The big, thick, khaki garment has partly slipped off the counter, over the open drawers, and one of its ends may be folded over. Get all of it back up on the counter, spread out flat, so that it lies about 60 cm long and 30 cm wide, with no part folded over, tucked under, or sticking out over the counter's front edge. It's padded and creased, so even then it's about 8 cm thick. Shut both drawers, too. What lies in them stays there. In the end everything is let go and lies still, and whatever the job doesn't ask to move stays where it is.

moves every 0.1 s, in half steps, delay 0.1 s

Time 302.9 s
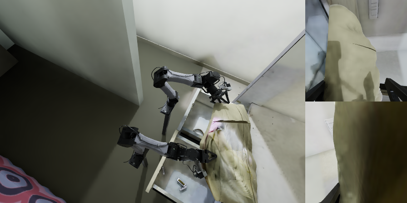C562 R591732289597526501474594521058 L622727366560521423502403476092

R514508477501510513500 L541486479499502491500
R519510469501512516500 L554492469499506494500
R523516465502514518500 L560496465497506495500
R529520460502514518500 L566496459497508495500
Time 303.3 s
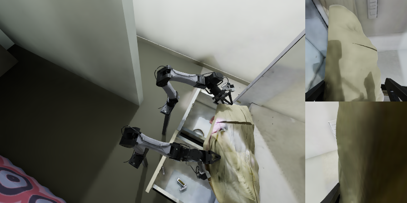C562 R595728285597525498475595521058 L629727362558521421500403475092

R532522457502514515500 L571494455497508495500
R533522455502514515500 L572494453497508495500
R535524454503514512500 L572498453498508497500
R535524457503514512500 L566504454497506499500
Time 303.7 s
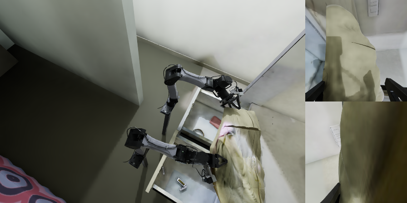C562 R603726280596526494476595521058 L639727354553521418499403475092

R531526459503514512500 L564510455498506501500
R526526462502512511500 L555512460
R521528466502512511500 L548512463497504502500
R514530473503510512500 L535510473
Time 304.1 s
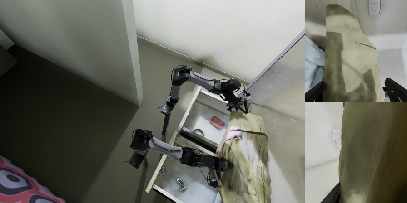C562 R608727275596527492476594522058 L648729348550521416498403474092

R510530478505508511500 L528508477497502502500
R503528482505508511500 L519506486
R498528485505508511500 L512506490
R495528489505506511500 L510508494
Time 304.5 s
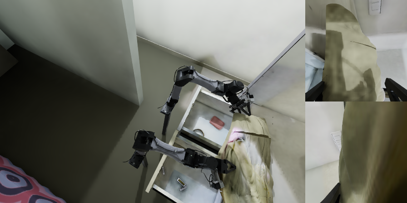C562 R610727274596527491476594522058 L650728346549521416498403475092

R495528489505506511500 L508508495
R495528489505506511500 L509508492
R495528489505506511500 L509510492
R495528492505506511500 L508508495
R493526493504506510500 L505504497
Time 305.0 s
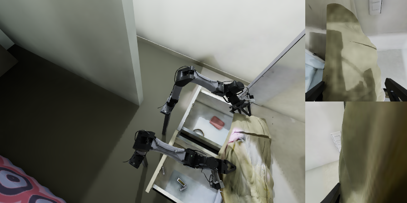C562 R610728273596528491475594523058 L651730345549521415499403475092

R494522494503506508500
R496518493501504506500
R497514495500504504500
R498510497
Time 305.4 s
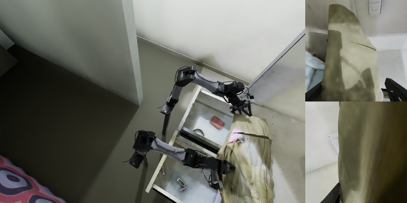C562 R610729273595531490473593524058 L651729345549520415499403476092

R500508500
R499506498
R499504498
R498504501
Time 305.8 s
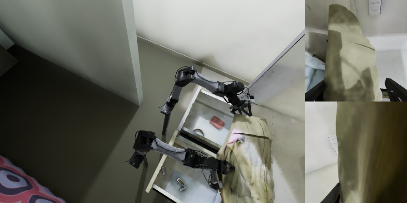C562 R610730273594531489472593524058 L651729345549520415499403476092

R498504501
R498504501
hold
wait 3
R500494500
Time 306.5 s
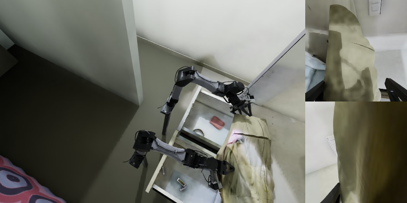C562 R609731272594532488471593524058 L651729345550520416499403476092

R500494500
R501494502
R504494500 L505504497
R507494493 L510504494
R517496485499502498500 L521506484501502502500
R525496480 L532504475
R536492470499504498500 L543504466501504502500
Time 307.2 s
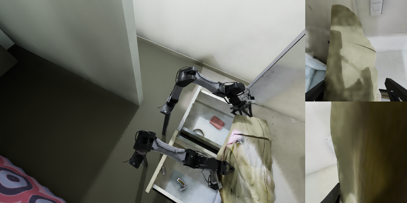C562 R610733272593534488470592525058 L653731344549521415499403476092

R543478463500506496500 L546508460500506504500
R550470459497506492500 L551510454501506506500
R552472455497506492500 L554516450503508508500
R557476452496506493500 L558520445504508510500
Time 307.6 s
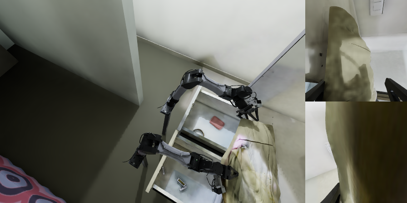C562 R617735265592534484470592526058 L663731336546521414498403476092

R562476452495506492500 L561526443504508510500
R559480451493506493500 L565536450505506511500
R558488449493506493500 L566546454506506513500
R553492448493506493500 L563546458506504513500
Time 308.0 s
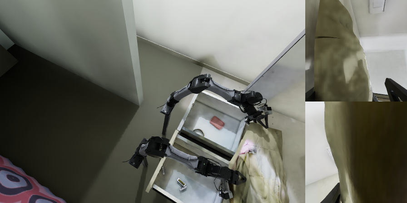C562 R626736259592533481472593526058 L673731324541520411496403476092

R551494447491506494500 L561544462506504513500
R548494449491506494500 L555544468506504513500
R546496452492506495500 L551544473505502511500
R540498458494506494500 L544544480505502511500
